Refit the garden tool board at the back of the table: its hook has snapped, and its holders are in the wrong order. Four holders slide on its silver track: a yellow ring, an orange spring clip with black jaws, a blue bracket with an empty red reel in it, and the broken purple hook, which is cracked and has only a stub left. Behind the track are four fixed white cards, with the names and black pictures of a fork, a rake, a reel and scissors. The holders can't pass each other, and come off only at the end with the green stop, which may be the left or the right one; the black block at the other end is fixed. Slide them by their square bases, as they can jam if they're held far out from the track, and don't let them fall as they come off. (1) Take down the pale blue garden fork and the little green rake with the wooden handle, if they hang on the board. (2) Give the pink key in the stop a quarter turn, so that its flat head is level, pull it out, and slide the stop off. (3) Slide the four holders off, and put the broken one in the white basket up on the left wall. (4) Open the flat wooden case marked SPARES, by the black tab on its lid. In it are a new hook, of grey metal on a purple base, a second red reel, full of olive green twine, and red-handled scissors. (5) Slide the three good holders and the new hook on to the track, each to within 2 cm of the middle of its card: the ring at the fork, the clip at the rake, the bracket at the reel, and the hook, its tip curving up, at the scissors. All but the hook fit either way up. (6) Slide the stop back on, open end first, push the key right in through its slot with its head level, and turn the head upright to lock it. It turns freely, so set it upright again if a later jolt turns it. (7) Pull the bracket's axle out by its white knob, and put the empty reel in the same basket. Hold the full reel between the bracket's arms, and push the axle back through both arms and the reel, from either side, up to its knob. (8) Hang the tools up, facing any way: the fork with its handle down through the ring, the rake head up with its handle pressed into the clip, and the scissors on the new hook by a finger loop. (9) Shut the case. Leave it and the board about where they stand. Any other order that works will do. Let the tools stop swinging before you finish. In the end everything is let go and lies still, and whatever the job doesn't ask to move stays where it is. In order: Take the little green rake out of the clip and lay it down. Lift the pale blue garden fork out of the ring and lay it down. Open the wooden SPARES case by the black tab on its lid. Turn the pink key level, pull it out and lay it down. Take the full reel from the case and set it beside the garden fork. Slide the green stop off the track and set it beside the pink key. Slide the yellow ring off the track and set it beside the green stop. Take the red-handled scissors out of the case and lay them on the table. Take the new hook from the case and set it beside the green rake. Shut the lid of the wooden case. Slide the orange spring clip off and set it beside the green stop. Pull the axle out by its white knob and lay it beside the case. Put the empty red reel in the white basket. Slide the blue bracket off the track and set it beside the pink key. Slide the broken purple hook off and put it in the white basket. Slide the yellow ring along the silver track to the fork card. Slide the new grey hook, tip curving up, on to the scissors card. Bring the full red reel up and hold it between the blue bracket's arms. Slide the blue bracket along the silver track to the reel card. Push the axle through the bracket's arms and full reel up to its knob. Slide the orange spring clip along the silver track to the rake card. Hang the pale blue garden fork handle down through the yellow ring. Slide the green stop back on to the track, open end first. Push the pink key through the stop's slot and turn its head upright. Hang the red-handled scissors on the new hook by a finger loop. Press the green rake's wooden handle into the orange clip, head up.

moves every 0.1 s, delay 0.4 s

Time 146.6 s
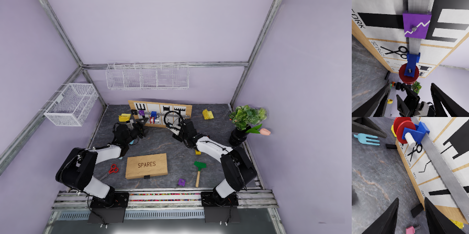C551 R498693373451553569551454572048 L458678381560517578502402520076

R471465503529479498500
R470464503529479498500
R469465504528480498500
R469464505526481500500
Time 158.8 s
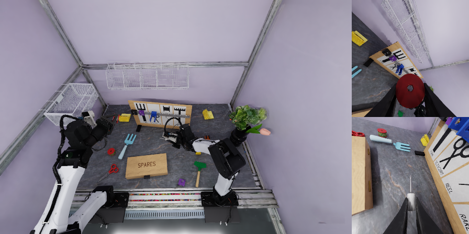C551 R487709362425554539530475592014 L423636357533525591549413506047

R492523489488499502500 L484481493501505513500
R493525491490499502500 L482480492501505514500
R493530492492499502500 L473472495502503515500
R494524493494499501500 L481478494502504512500
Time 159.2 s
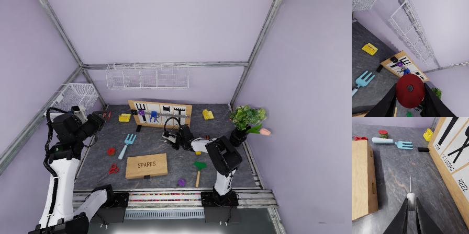C551 R485713360424556534533488594014 L412633360527531591559420510047

R495520493496499501500 L484480494501505512500
R496518492497498501500 L482481493500505513500
R497521492497498501500 L474474496501503515500
R497521490496498500500 L483480494501503512500
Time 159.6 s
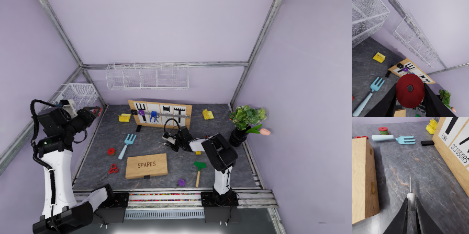C551 R484719359424558530534496594014 L402627361522533592569428510047

R498518490496498500500 L485481494501504512500
R498513490497498500500 L482480494500504512500
R498512490497498500500 L474474496501502514500
R499512490496498500500 L483481495501503511500
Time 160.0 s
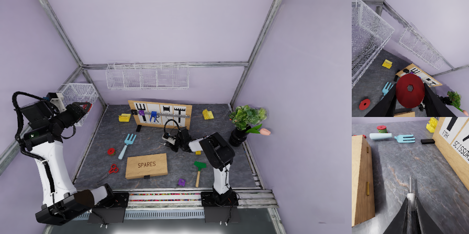C551 R483721359424557530534496594014 L391621363516535592577438510047

R499513489496498500500 L485485497500503512500
R499512490496499499500 L482485500500503513500
R499507493 L476481503500502515500
R500504496 L474490510499502516500
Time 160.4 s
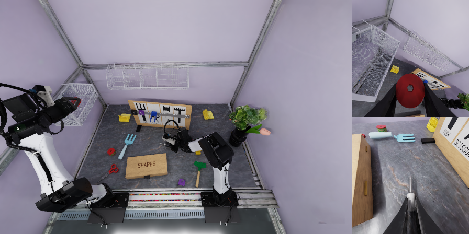C551 R483722359423557530534496594014 L380614364511536593585448511047

R501504497 L476498516498502516500
R502504498 L479504518497501515500
R502504498 L479507522497500515500
R502504498 L481508525498499516500
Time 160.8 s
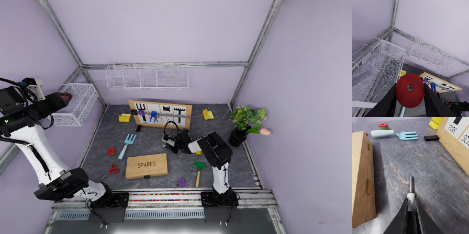C551 R482724357423557528532498595014 L371609367505536593591460510047

R502504498 L481508528498500517500
R502504498 L486502520500500515500
R502504498 L483501521500499515500
R502504498 L483502523500499516500
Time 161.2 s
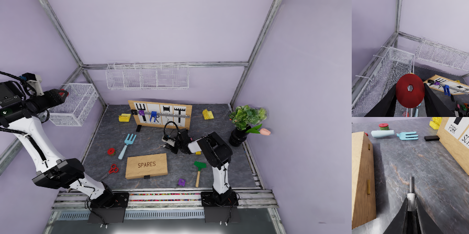C551 R482724357423557528532498595014 L361612375500540592596473511047

R502504498 L482502528500499517500
R502504499 L485514527497500513500
R501504498 L488523522493499509500
R502503499 L493528516491500506500
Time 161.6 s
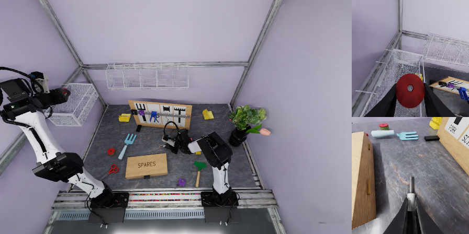C551 R482724357423557528532498595014 L355617383495543590598486512047

R501503499 L496530513490500504500
R501503499 L499534511489500502500
R501503498 L500533509488500501500
R501503499 L501526505490500500500
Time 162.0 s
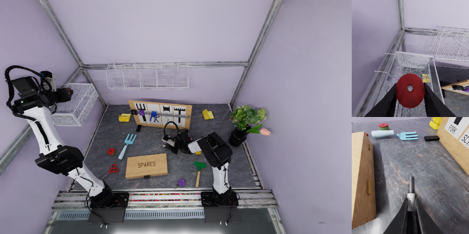C551 R482724357423557528532498595014 L350625393491547588599497512047

R501502499 L501523503491500500500
R501502499 L502517501493500500500
R501502499 L503513501494500500500
R501502499 L503513502494501500500
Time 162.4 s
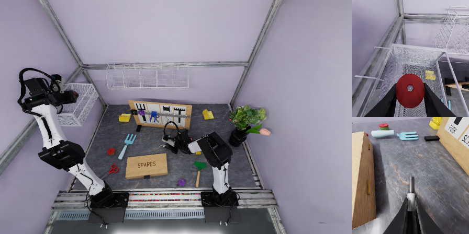C551 R482724357423557528532498595014 L348636397490556583599500512047

R501502499 L503512502495501500500
R501502499 L503506499496501500500
R501502499 L503504498497500500500
R501502499 L503504498497500499500
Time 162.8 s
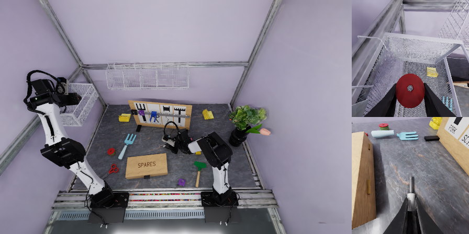C551 R482724357423557528532498595014 L348643399489561578599501513047

R501502499 L503506499497501499500
R501502499 L503508500496501499500
R501502499 L504508500496501499500
R501502499 L504503499497501499500
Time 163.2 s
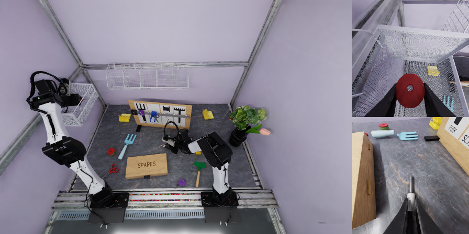C551 R482724357423557528532498595014 L348646400489564576599502513047

R501502499 L505499498
R501502499 L504497497
R501502499 L504497496
R501502499 L504498496
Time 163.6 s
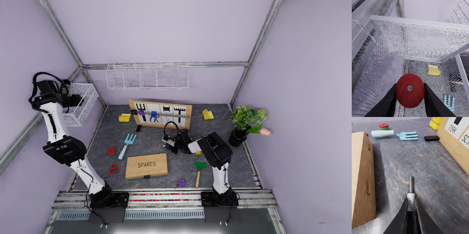C551 R482724357423557528532498595014 L347649401490566574599501513047

L505498496
R501502499 L504497497
R501502499 L503497498
L502497499
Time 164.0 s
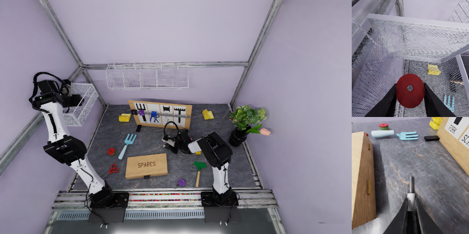C551 R482724357423557528532498595014 L348649401490566574599501513047

hold
hold
hold
hold
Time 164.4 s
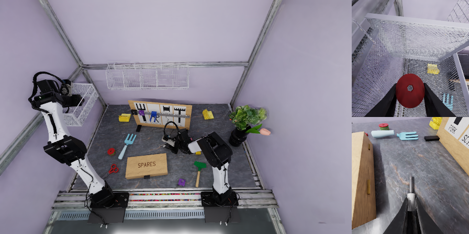C551 R482724357423557528532498595014 L348648400490567574599501512047

R501502500500500500523 L501499501500500500514
R501502499500500500523 L501499501500500500512
R499497502501500501515 L500499501500500500508
R498497501 L499502500
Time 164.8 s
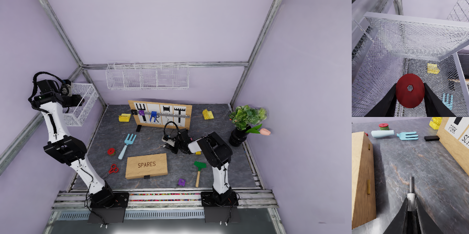C551 R482724357423557528532498595014 L348648400490567573599501512047

R498498501 L499504500
R498497501 L499505500
R507492499 L500497498502500500500
R515486497 L500488495504500500500
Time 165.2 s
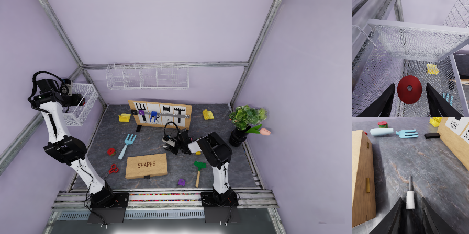C551 R483725357423558527533500594036 L349647400490566574599501512059

R525475495501501502540 L502472489509500501500
R531465496501502505540 L504449484514500502500
R520458507502507511529 L504436479518500503500
R505453519504511516509 L503428479520500504500
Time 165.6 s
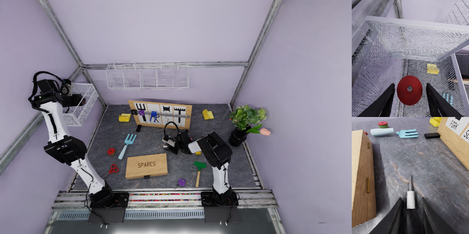C551 R483725356423558527533500594036 L349649400491567573599501512059

R491452523507509518500 L504442483517500503500
R486446528509511521500 L505448485516500501500
R485440531510513524500 L504451485515500500500
R485440531512511522500 L503458486513500500500
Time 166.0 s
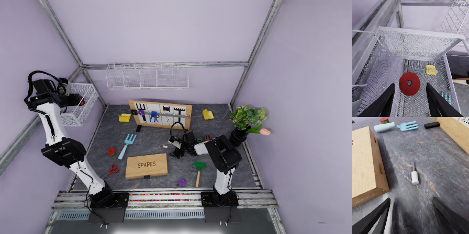C551 R494724350426562524538509592082 L349641397490562578599501512059

R483434534513513524500 L503458486512500501500
R483436533516509521500 L505464489510500501500
R482431534517512523500 L506462488511500502500
R483434530518508520500 L505467489510500502500
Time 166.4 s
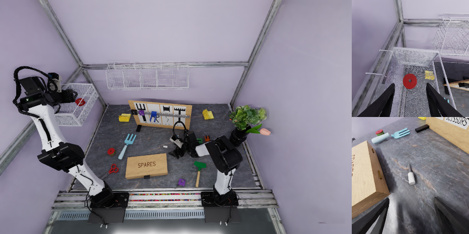C551 R493722350424558529548520585084 L349629394490552585599501512059

R482432530518511523500 L504470489509500502500
R484435528519508521500 L504476491507500502500
R483432529518511523500 L503482493505500501500
R481431530517514526500 L502485494504499500500
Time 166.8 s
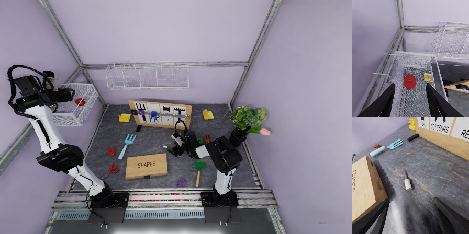C551 R491719353423553536556529578084 L349624393490547588599500511059

R480430530515517529500 L502485493504499500500
R483433526516513525500 L502485494504499501500
R484430527517514527500 L502487495504500501500
R487431525518510523500 L502492497
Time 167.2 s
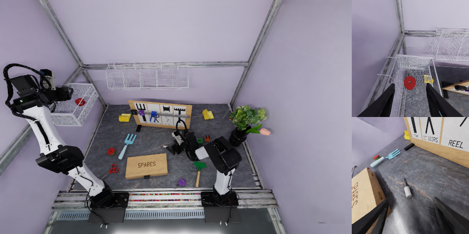C551 R488715356423547544562535571084 L350621392490544589599500511059

R485431523517512525500
R483430521516515527500 L498505502
R481429521515518531500 L498506502
R481429521515520533500 L498506502
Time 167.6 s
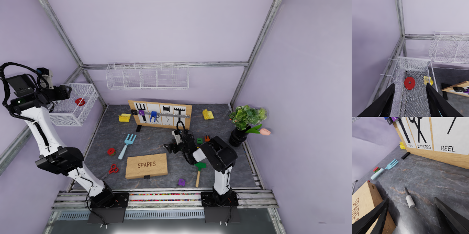C551 R483713358425540553567544560084 L350617391489540591599501512059

R487429521516516529500 L498506502
R493427522518511525500 L498506502
R495425521520507522500 L498504502
R494427518520504519500 L498503502
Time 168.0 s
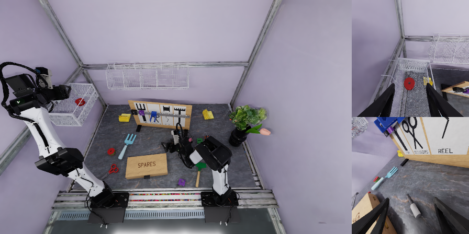C551 R478712360430534563569552550084 L351616390489539591599501511059

R489427518518508523500 L499503502
R488429516518507522500 L499503501
R485430515516511526500 L499502501
R485438512512514528500
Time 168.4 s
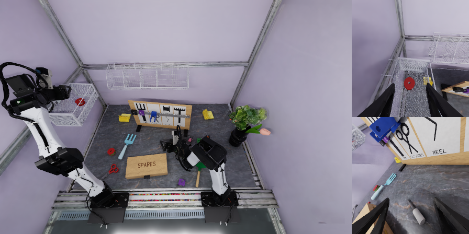C551 R477711361435530570571558541084 L351617390489540591599500511059

R484441513510517530500
R486440513509519532500
R489439515509521533500
R491439515508522534500
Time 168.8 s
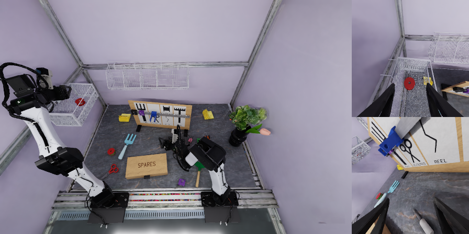C551 R473705364439522576569563537084 L350617391489540591599500511059

R492441514507522534500
R493444512506522535500
R494447512505522534500
R494452511504521533500
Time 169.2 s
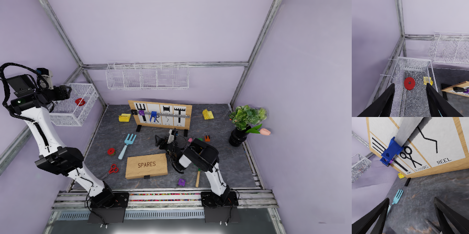C551 R466701367450515585564573525084 L350618391490541591599500511059

R495455510503521532500
R495458509502521532500
R495461507502521531500
R494463507501521531500
